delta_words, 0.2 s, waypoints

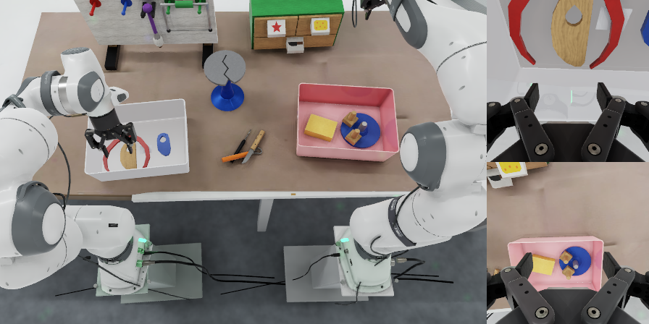R 380 754 740, 2 100 6, 99 -2 -11, 88. L -404 1017 449, 8 90 -43, 99 -1 16, 73. Camera 1110, -1 92 38, 100 1 0

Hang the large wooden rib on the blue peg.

R right 0 open 1 L right 1 down 32 away 10 tipnear 2 close 1
